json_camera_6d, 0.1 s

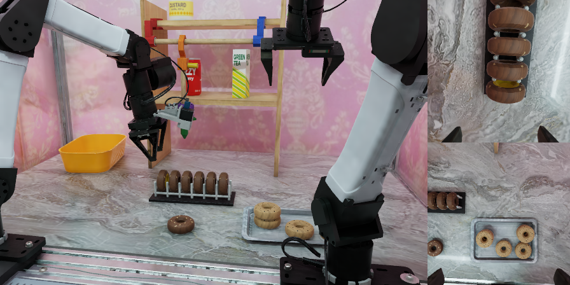R 159 -122 694, 5 75 66, 99 2 -10, 95. L -141 20 882, 21 94 27, -7 29 -95, 70. Camera 358, 0 -97 -25
{"right": {"position": [0.159, -0.122, 0.694], "rotation": [0.090, -0.659, 0.747, 0.995, 0.023, -0.100], "gripper": 0.095}, "left": {"position": [-0.141, 0.020, 0.882], "rotation": [0.975, -0.178, -0.130, -0.074, 0.293, -0.953], "gripper": 0.070}}

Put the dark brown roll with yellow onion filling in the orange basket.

{"right": {"position": [0.159, -0.122, 0.694], "rotation": [0.092, -0.659, 0.747, 0.995, 0.024, -0.101], "gripper": 0.095}, "left": {"position": [-0.138, 0.033, 0.881], "rotation": [0.961, -0.193, -0.196, -0.143, 0.256, -0.956], "gripper": 0.070}}
